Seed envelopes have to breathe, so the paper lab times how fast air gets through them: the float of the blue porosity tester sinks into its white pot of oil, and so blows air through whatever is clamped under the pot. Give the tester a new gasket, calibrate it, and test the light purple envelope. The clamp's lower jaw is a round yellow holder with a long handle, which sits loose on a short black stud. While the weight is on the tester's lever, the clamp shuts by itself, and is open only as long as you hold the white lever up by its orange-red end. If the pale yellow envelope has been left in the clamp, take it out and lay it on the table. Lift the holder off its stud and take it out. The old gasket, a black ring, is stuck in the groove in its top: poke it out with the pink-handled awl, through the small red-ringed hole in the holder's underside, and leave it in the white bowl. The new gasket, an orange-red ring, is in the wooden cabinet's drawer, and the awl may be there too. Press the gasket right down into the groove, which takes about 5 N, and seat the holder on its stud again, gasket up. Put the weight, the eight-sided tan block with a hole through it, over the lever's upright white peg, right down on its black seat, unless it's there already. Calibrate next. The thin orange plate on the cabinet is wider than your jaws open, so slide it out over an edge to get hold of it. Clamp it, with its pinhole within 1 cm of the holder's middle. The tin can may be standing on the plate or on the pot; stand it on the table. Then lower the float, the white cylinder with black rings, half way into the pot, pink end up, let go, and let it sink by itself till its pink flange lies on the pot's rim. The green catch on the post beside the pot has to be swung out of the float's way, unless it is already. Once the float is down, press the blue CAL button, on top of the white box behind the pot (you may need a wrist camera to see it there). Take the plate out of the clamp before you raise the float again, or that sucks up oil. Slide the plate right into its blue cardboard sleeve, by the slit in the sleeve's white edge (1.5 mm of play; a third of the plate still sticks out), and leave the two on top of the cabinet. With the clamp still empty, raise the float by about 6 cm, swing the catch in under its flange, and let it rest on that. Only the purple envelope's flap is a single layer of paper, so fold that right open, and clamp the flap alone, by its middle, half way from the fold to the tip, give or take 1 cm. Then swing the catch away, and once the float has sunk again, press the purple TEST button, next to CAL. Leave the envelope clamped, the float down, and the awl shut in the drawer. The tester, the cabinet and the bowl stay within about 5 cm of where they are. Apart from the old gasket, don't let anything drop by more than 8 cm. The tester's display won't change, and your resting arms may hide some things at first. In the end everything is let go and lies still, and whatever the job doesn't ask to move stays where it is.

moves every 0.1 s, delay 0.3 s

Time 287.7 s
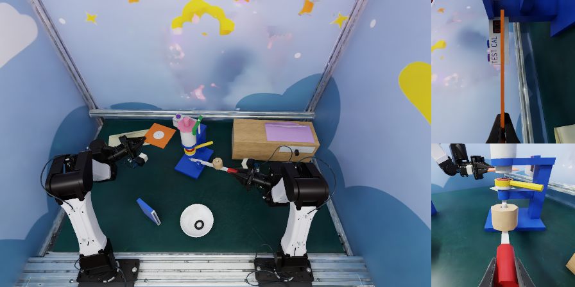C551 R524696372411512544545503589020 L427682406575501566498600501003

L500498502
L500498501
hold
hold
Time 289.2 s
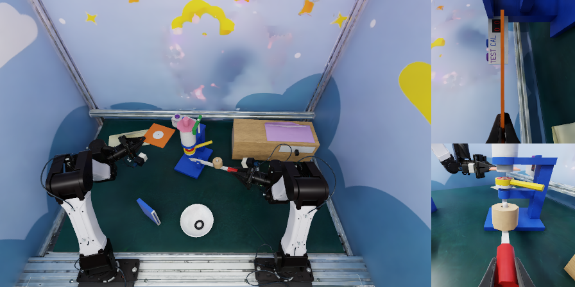C551 R524697374410513542542500591020 L426683407575501566499600499003

R497564499489506486490
R497565499488506486490
R499558495487506489490
R501551491487506491490
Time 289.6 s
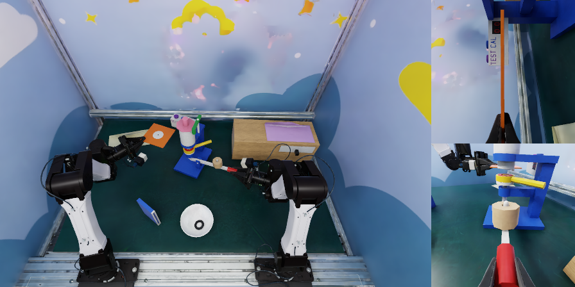C551 R523698374410514541541497591020 L426683407575501566499600500003

R501550490486506491490
R501550491486506491490
R501550490486506491490
R501550490486506491490
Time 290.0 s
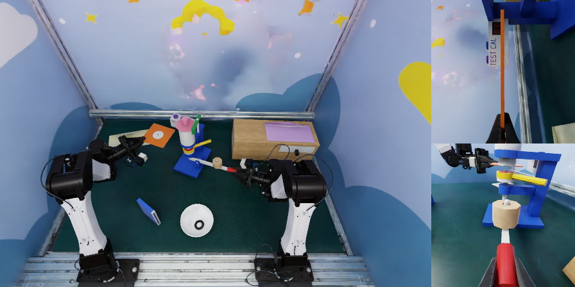C551 R523699375410514540540495591020 L426683407575501566499600500003

R501550491486506491490
R501550490486506491490
R501549491486506492490
R501549491486506492490
R501548491486506492490
R501548491486506492490
R501548491486506492490
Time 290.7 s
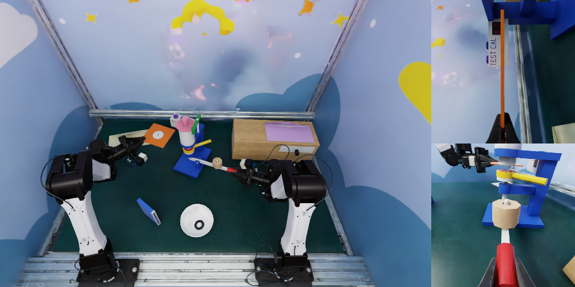C551 R523700375410514541540495591020 L426683407575501566499600500003

R501548491486506492490
R501547491486506492490
R501547491486506492490
R502547491486506493490
R502547492486506493490
R502547492486506493490
R502547492485506493490
R502546492485506493490
R502546492485506493490
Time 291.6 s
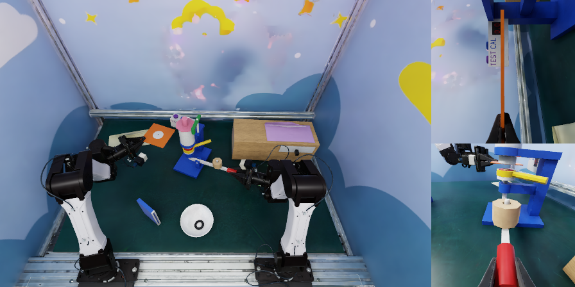C551 R523700375410515541541494591020 L426683407575501566499600500003

R502546492485506493490
R502545492486506493490
R502543492485505493490
R502542492485505494490
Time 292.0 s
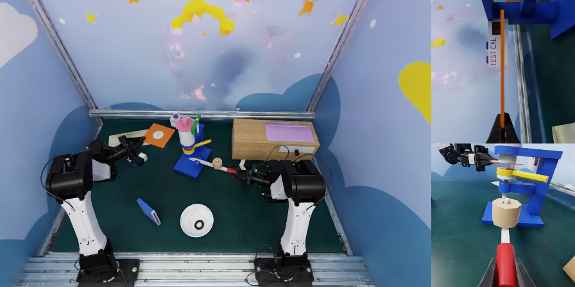C551 R523700375410515541541494591020 L426683407575501566499600500003

R502541492485505494490
R502540492485505494490
R502540492485505494490
R502539492485505494490
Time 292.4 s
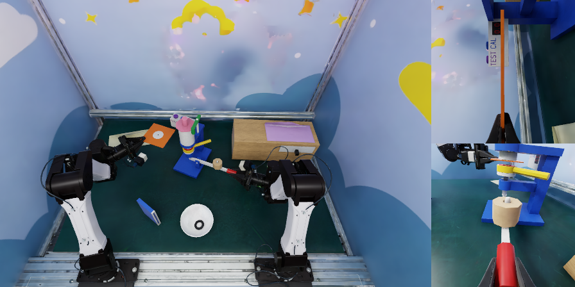C551 R523702374411516542541493591021 L426683407575501566499600500003

R502539492484505495490
R502539492484505495490
R502538492484505495490
R502538493484505495490
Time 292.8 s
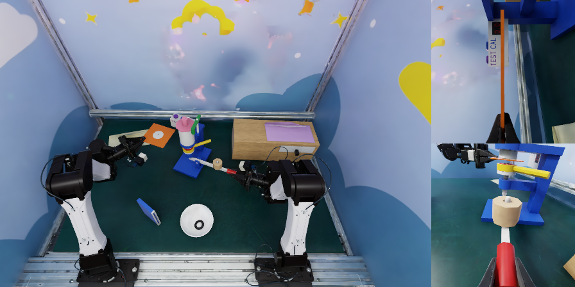C551 R523702374411516542541492591021 L426683407575501566499600500003

R502536493485505495490
R502534493485504496490
R502533493485504496490
R502533493484504496490
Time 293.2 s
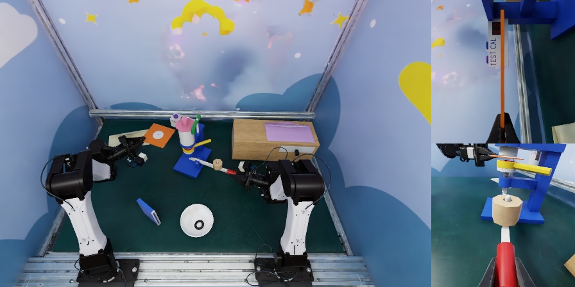C551 R523703374411517542542492591021 L426683407575501566499600500003

R502532493484504497490
R502531493484504497490
R502531493485504497490
R502528493485504497490
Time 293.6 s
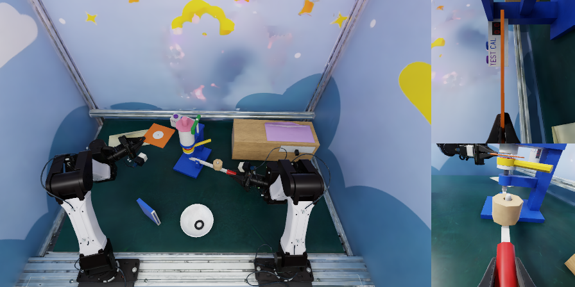C551 R523704374411518543542492590021 L426683407575501566499600499003

R500500500500500500490
R500500500
hold
hold
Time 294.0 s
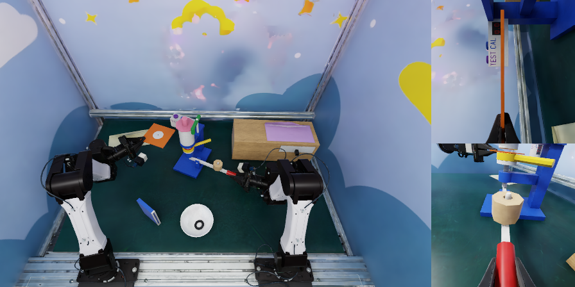C551 R523705374412519543542492590021 L426683407575501566499600499003

R500500500500500500509
hold
hold
hold
R500498500
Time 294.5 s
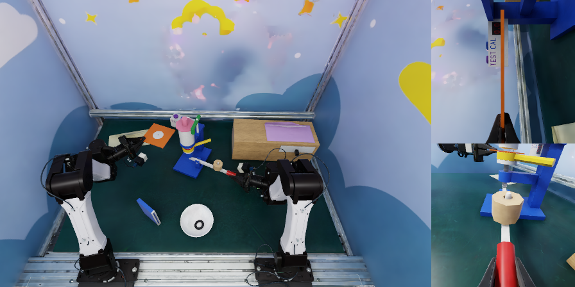C551 R523705374412519543542492590021 L426683407575501566499600499003

R500499500497500501500
R500501500496500501500
R500503500495500500500
R500505500494500500500
R500507500493500500500
R499508500491499500500
R499509500490499499500
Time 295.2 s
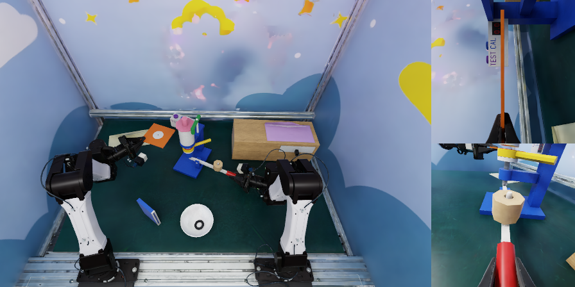C551 R523706374412520544543490590021 L426683407575501566499600499003

R499510500490500499500
R499509500490500499500
R500509500491500500500
R500509500490500500500
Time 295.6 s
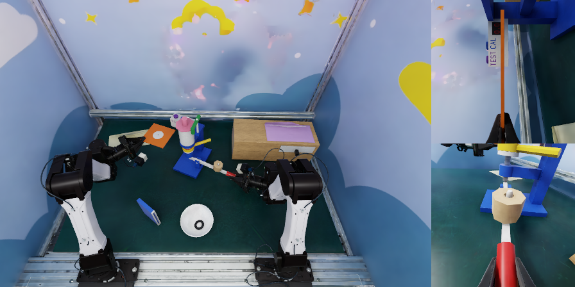C551 R523708374412522543542492590021 L426683407575501566499600499003

R500509500490500500500
R499510501490500499500
R499510501490500499500
R500509500491500500500
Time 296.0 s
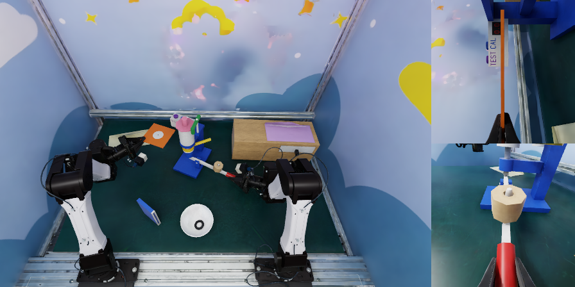C551 R522710374413525542542494591021 L426683407575501566499600499003

R501506500493500500500
R501505500493501500500
R501505500493501500500
R501505500494501500500
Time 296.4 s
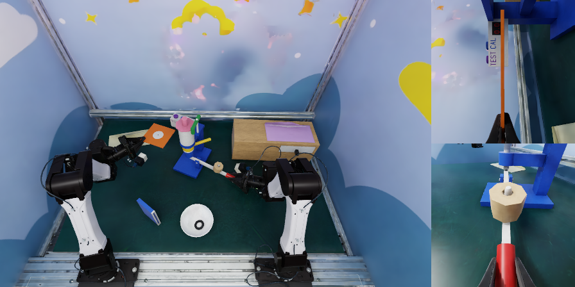C551 R522711374413527540541497591021 L426683407575501566499600499003

R501505500494501500500
R501505500494501500500
R501505500494501500500
R501505500494501500500
R501505500493501500500
R501505500493501500500
R501505500494501500500
R501505500493501500500
R501505500493501500529
R501505500493501500529
R504505503494502500516
R509503507496504500500
R508502506498504500500
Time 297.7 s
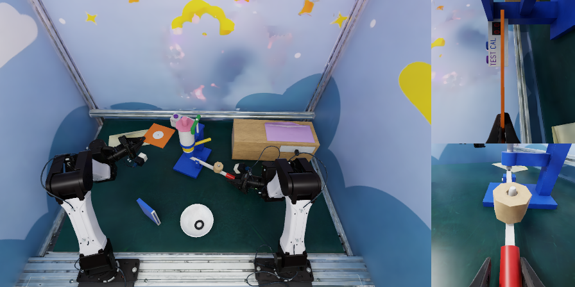C551 R520712373412528538539499592041 L426683407575501566499600499003

R508502505498504500500
R512495500496504499500
R515488494494503498500
R515478494496502498500
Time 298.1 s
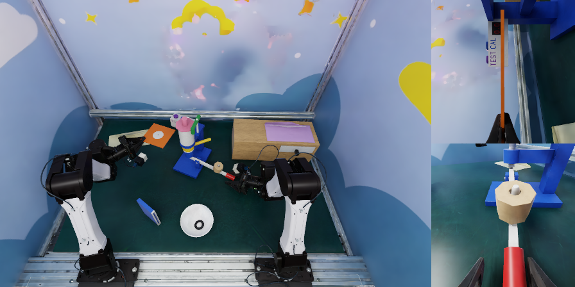C551 R520712373412529537539501592049 L426683407575501566499600499003

R511469496
R507473493500500498500
R506477491499499498500
R507478493498501496500
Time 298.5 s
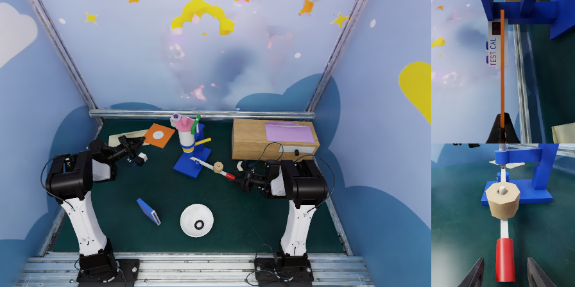C551 R525708374414531539543506590049 L426683407575501566499600499003

R509479495498503495500
R504478495496504493500
R500479494495506491500
R490481485491507489500
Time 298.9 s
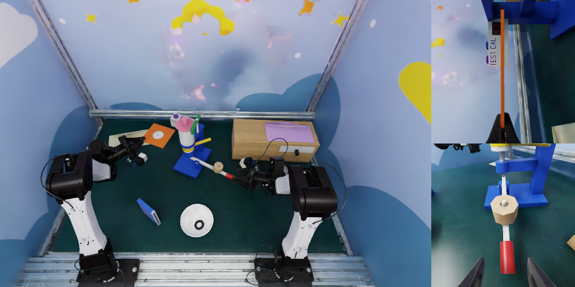C551 R527702372415534539544507590049 L426683407575501566499600499003

R482483476487509488500
R484490479489507491500
R483488481491508490505
R480486482492509489505
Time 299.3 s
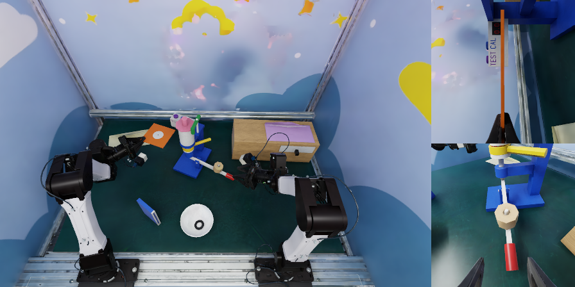C551 R527695370418541541548508587049 L426683407575501566499600499003

R474479478493508487500
R472472478495508487500
R477472482495510487500
R479477481494512487500
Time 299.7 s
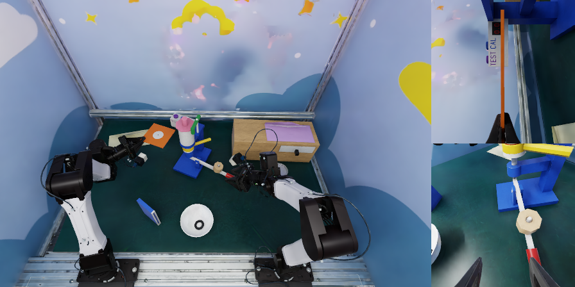C551 R518689361424553539551511585053 L426683407575501566499600499003

R478486481492513485505
R475491481491513484505
R486495490494512488500
R487497491495512489500
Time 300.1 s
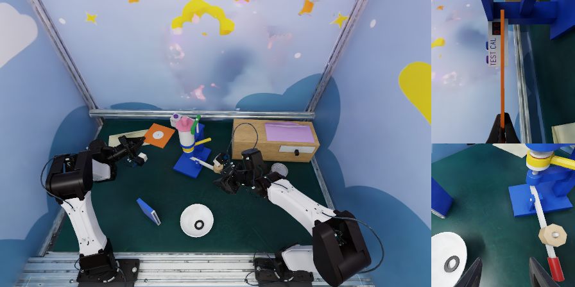C551 R506680353432563538554509583054 L426683407575501566499600499003

R485497489496511489500
R478492488497509490500
R472490486498507491500
R473493487498508490500
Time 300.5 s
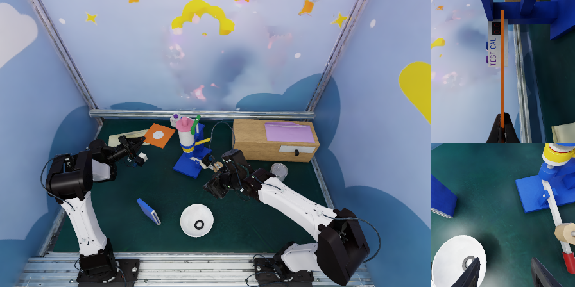C551 R499678348441572536560509580057 L426683407575501566499600499003

R469496485497507490500
R479497490499507492500
R480498490499507492500
R477499489499506491500
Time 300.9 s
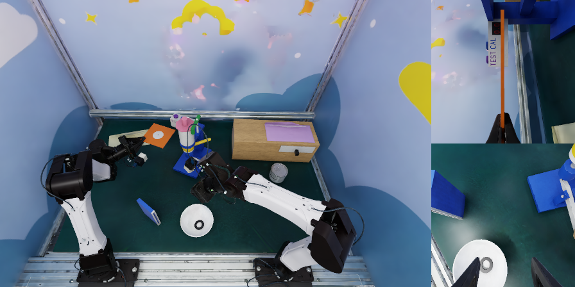C551 R487676341450580533562507578057 L426683407575501566499600499003

R467498485498505491500
R475499488499504493500
R478499488499505492500
R477498488499505491500
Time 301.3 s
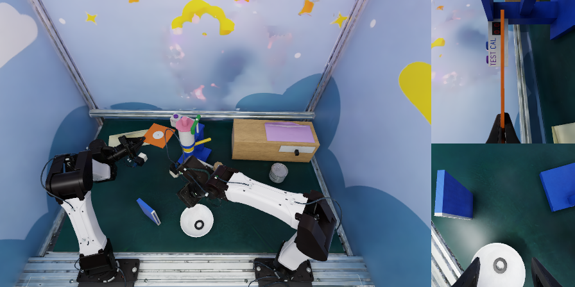C551 R477677335458586530564505577057 L426683407575501566499600499003

R470497487500504491500
R467498485500503493500
R468499487500502493500
R469497491501502495500
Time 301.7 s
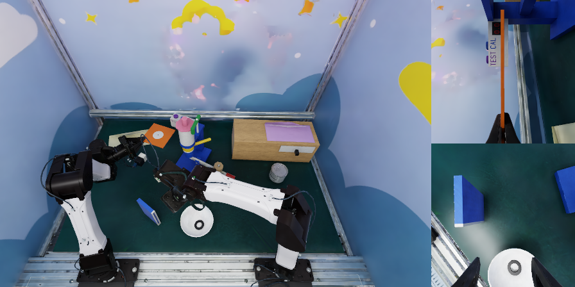C551 R466677331464590526565503576057 L426683407575501566499600499003

R469500497502501497500
R475503501503501497500
R479505504503501498500
R483504505504500498500
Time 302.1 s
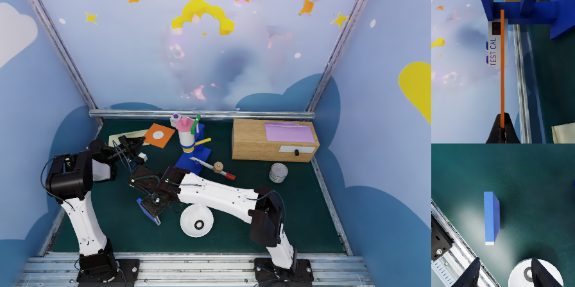C551 R453676326468592524564502577057 L426683407575501566499600499003

R487504506504500498500
R490503506504500499500
R492504507504500499500
R494504507504499499500
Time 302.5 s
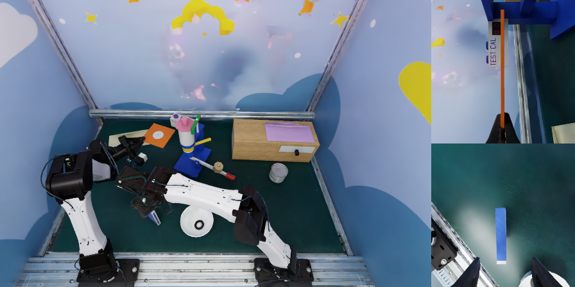C551 R446679327469592523564502577057 L426683407575501566499600499003

R493503508504499499500
R492503509504499500500
R492503509504499500500
R494502507504499499500
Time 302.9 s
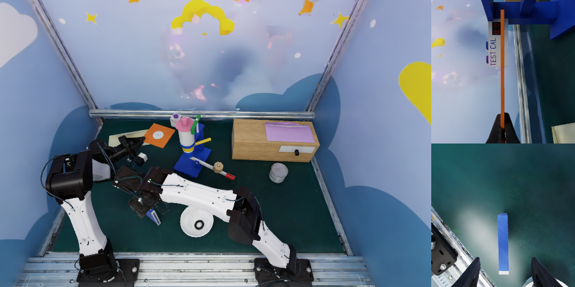C551 R443681328470592523564502577057 L426683407575501566499600500003

R495500505505499499500
R498498505505499499500
R500498504505499499500
R500498505505499500500
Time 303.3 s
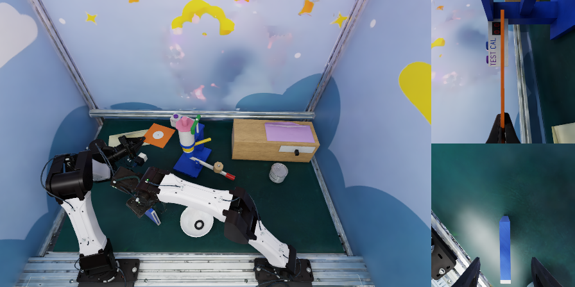C551 R441682329470592523564501577057 L426683407575501566499600500003

R499498505504499500500
R499498504504499500500
R499498503
R499498502
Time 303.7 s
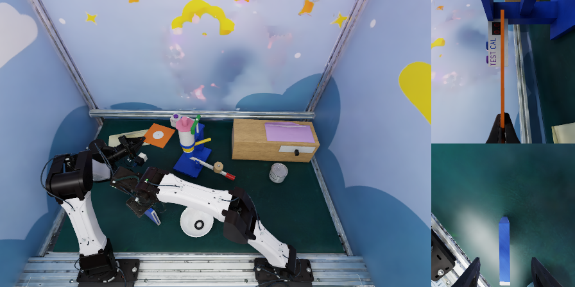C551 R441682329470592524563500577057 L426683407575501566499600500003

R499499501
R499499500
hold
hold
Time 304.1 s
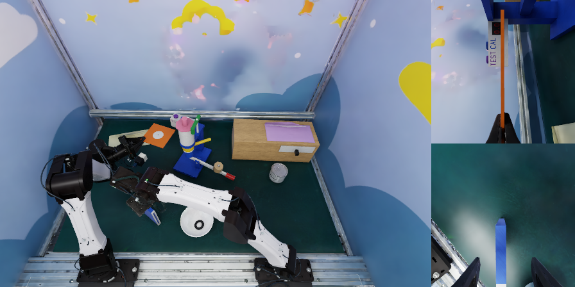C551 R441682330470592527563498578057 L426683407575501566499600500003

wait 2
R492503495500500504500
R485508490501500507500
R486511489500501507500
R487506490500502507500
R489495495500503508493
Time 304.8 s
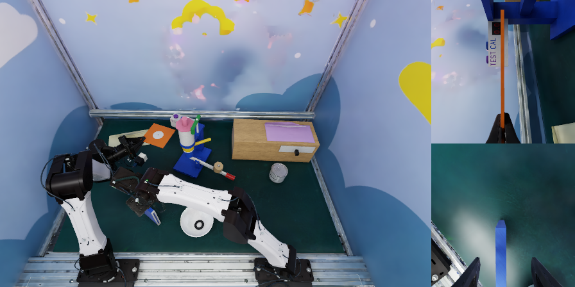C551 R441682330470591527563497578057 L426683407575501566499600500003

R492492499501503508493
R497495498500503506485
R500496498500502504488
R500496498500502503494
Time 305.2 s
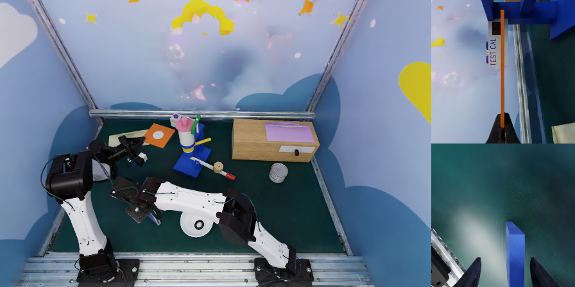C551 R438691327469591527562499578053 L426683407575501566499600500003

R501495500500501502500
R502494502500501501500
R503494504500500499500
R505495506500500498500
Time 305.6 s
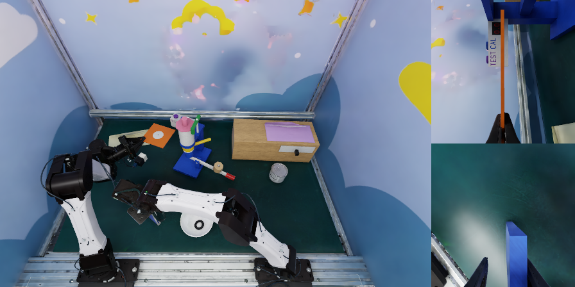C551 R438693327468591527563499578040 L426683407575501566499600500003

R504495505
R503496505
R503497504
R502497503
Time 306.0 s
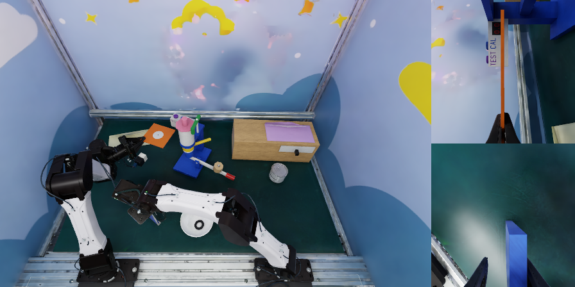C551 R439693327469591526563499578040 L426683407575501566499600500003

R502497502
R502497502
R501497503
R500497502
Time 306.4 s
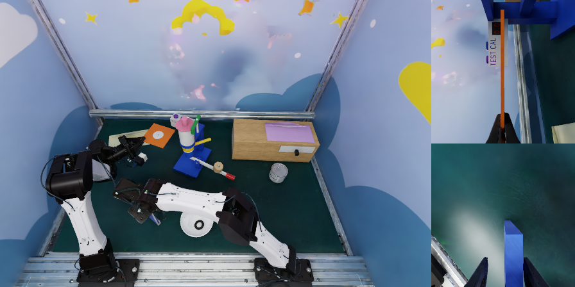C551 R439693328470591526563498578040 L426683407575501566499600500003

hold
hold
R500502499
R500502499
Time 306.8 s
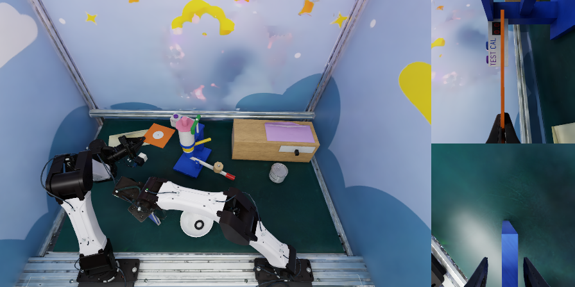C551 R439692329470591527563498578040 L426683407575501566499600500003

hold
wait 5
R500502500500500500466
R500502500500500500466
R500502500500500500484
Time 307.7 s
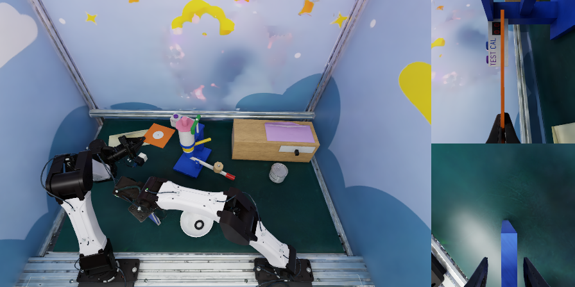C551 R440692329470592527563498578040 L426683407575501566499600500003

R500502500500500500494
R500502500500500500494
R500501500500500500493
R507493497499500496490
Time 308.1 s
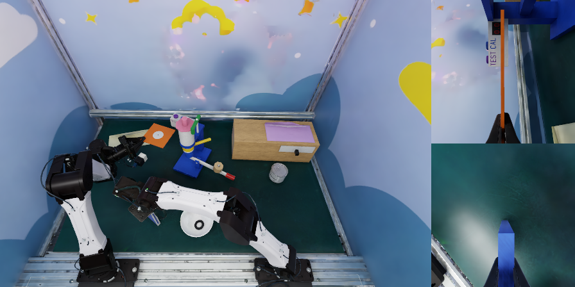C551 R440692329470592527563498578013 L426683407575501566499600500003

R514485495497500492490
R508472497498501495490
R500464500499502500490
R500461502499504505490
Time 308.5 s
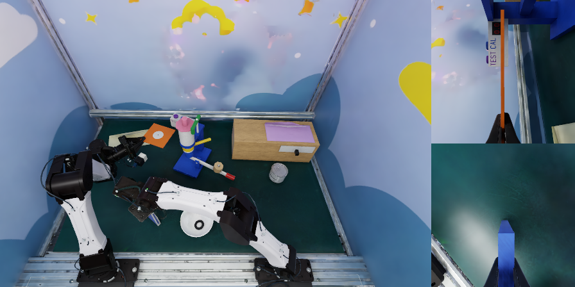C551 R440691328471592526563498578013 L426683407575501566499600500003

R503461503498506509490
R506461504497508511490
R508460506497510517490
R508457508497512524490
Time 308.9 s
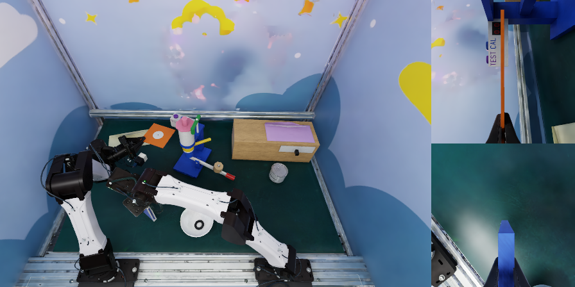C551 R438680329468591527563499578013 L426683407575501566499600500003

R511459508498513528490
R507460511499514530490
R507462513499515531490
R509463514499515530490
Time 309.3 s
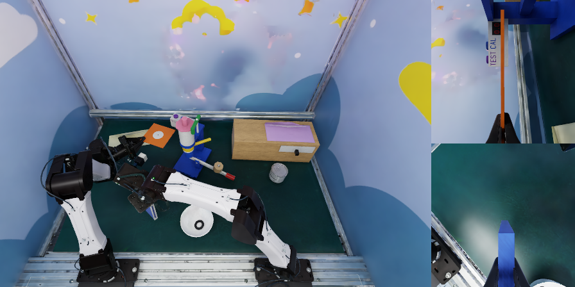C551 R443676331463589528570507571013 L426683407575501566499600500003

R514464515499517530490
R517462516500517530490
R517462517501517529490 L498494487498498499498
R516463518502517527490 L496489473496495498498
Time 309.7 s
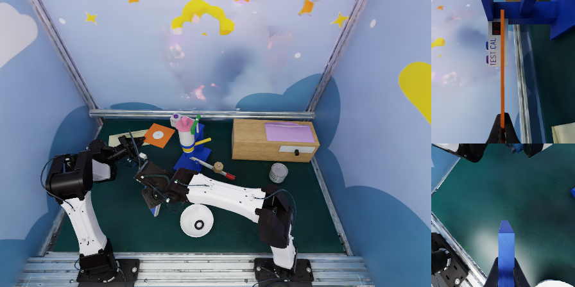C551 R449673333452581532576520562013 L426683407575501566499600500003

R514465518503516524490 L495482463496493498498
R517467517503516524490 L493476460495492497498
R520468516502516524490 L492479461493492496498
R517470514502514522490 L493490469491493495498
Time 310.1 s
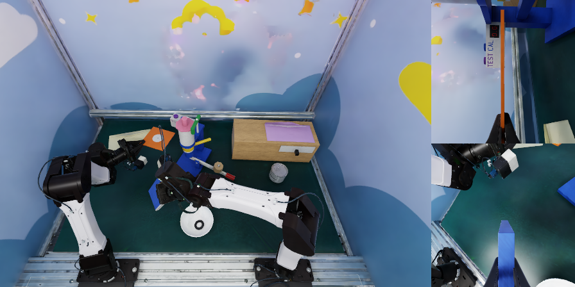C551 R458669337442570541579538548013 L426684401573504568500600495003

R517468515502514523490 L496494469491494495498
R517468514502514524490 L498495467492494496498
R518471513502513522490 L499495467493495497498
R519469513502514523490 L502493466495495497498
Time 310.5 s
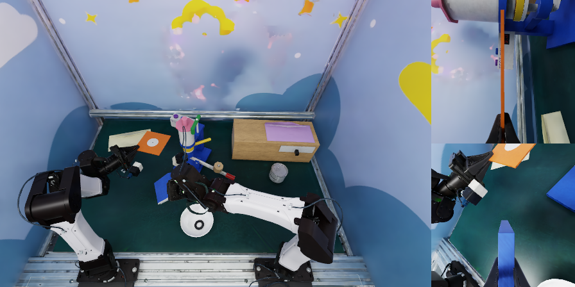C551 R465667340439562548579548539013 L424677389569504572501600493003

R519468513502514524490 L504496464495496497498
R518470512502513522490 L505501467493496497498
R520471513502513523490 L509500467494498498498
R522472513503514524490 L512499466495499498498
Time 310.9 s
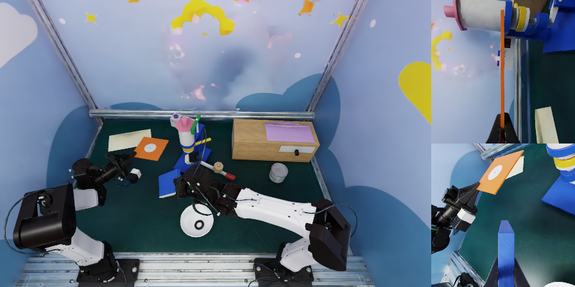C551 R471665343436552557574561529013 L425674377565506576504599489003

R521475511503513522490 L513503468495500497498
R524475511503514524490 L517502468495502498498
R527474511503516527490 L519501468496504498498
R531477511502517528490 L526497468498507498498
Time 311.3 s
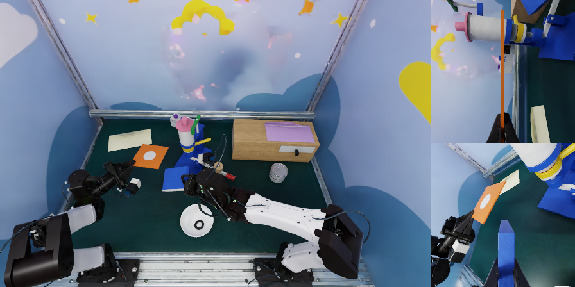C551 R478663346436542564567571520013 L427672365563507578504599488003

R531477511502517529490 L531496469500510499498
R525476510503514525490 L528499477499509499498
R525477508503513525490 L529502481498511499498
R526479507503513525490 L533504483497513499498
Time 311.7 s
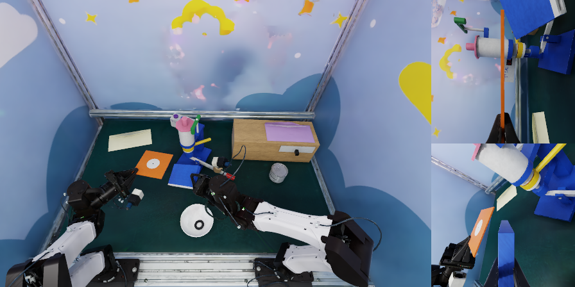C551 R486664347439532573556582511013 L434668354566504575503600491003

R524481506503512523490 L532504485497513499498
R526482507503513523490 L532494490501514499498
R527481507503514524490 L531486496504514500498
R526482506503513523490 L528480500506512500498
